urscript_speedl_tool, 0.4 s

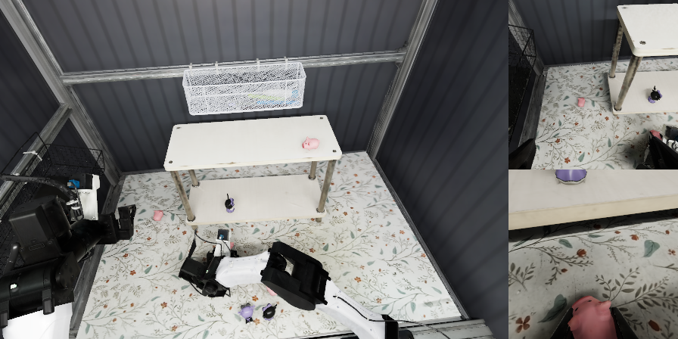R -114 858 447, 17 48 86, 99 -4 -17, 31. L -342 499 357, -1 48 88, 100 -1 1, 94. Camera 874, -3 72 69, 100 4 0

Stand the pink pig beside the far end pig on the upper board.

speedl(in_tool([0.063, -0.001, -0.036, 0.00, 0.00, 0.04]), a=5) # right
rq_move(183) # right
speedl(in_tool([0.000, 0.000, 0.000, 0.00, 0.00, 0.00]), a=5) # left
rq_move(0) # left
